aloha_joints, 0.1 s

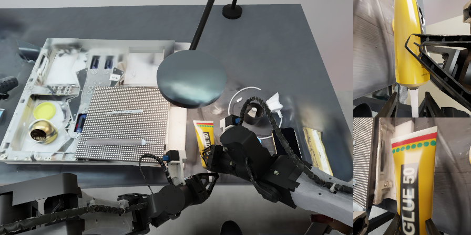R joints 46 73 35 -9 0 52, 233 -68 86, 47 48 -74, 4 -85 -53, 27. L joints -73 103 27 55 -17 -79, 171 -74 73, 55 -77 -33, -6 -42 90, 37. Camera -1 4 710, 49 2 -87, 1 -100 -2
[-1.268, 1.789, 0.474, 0.968, -0.294, -1.380, 0.40, 0.802, 1.282, 0.609, -0.164, 0.003, 0.905, 0.29]

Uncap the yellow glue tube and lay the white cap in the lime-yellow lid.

[-1.265, 1.793, 0.482, 0.972, -0.298, -1.373, 0.41, 0.800, 1.285, 0.613, -0.180, 0.019, 0.896, 0.00]
